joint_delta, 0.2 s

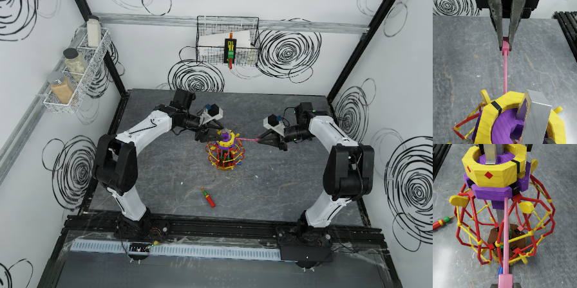R joints 3 97 72 -59 -63 -82, 311 -134 199, 0 89 -45, 100 -1 -3, 10. L joints -22 98 76 -32 58 47, 314 23 231, -3 -91 -42, -100 1 4, 49. Camera -197 24 930, 55 1 -84, 4 -100 1

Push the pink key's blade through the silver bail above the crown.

R498486496512517503490 L490502527481487504501
